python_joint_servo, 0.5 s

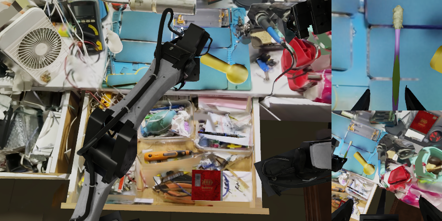R joints -14 77 98 -85 -7 -11, 273 -355 299, 47 1 -88, 0 -100 -2, 92. L joints -50 144 125 -55 -11 -28, 379 -93 18, 33 -9 -94, -35 -94 -3, 47. Camera -1 2 863, 31 -1 -95, -32 -94 -9
right.servo_j([-0.244, 1.349, 1.714, -1.476, -0.117, -0.198])
right.gripper.move(0.092)
left.servo_j([-0.877, 2.518, 2.188, -0.963, -0.189, -0.486])
left.gripper.move(0.047)

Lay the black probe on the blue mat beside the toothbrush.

left.servo_j([-0.999, 2.241, 1.923, -0.963, -0.137, -0.221])
